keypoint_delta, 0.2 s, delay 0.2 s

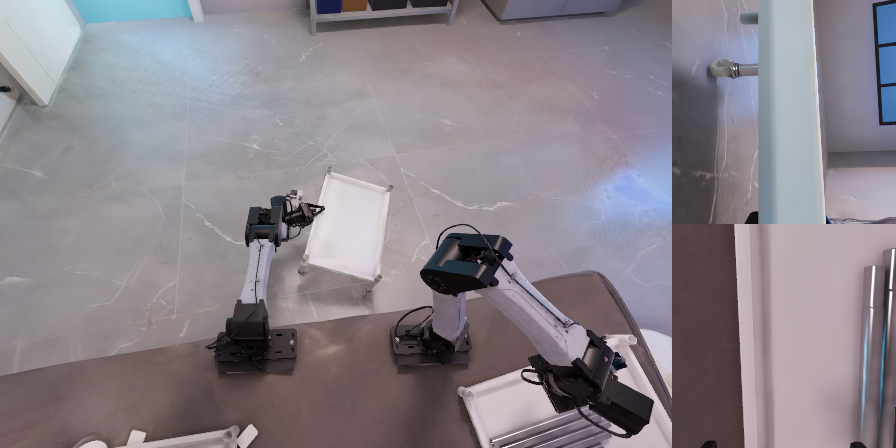R 471 781 101, 38 92 11, 26 1 -97, 60. L -54 1073 750, 87 19 45, 25 -97 -7, 24. Camera 1266, 0 84 54, 100 0 0

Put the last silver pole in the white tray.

R500500500499500504501500496 L486538489494530501505484497
